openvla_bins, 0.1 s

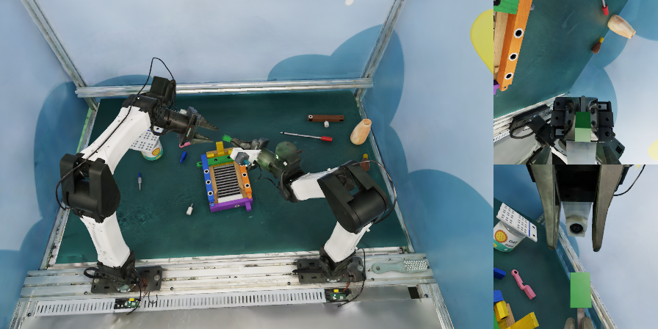R -33 -71 914, -82 -50 29, 39 -85 -34, 4. L -106 -92 894, 84 25 48, 43 -85 -31, 34. Camera 946, 0 -54 -84

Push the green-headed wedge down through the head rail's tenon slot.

128 129 128 128 128 128 0 128 128 128 128 128 128 97
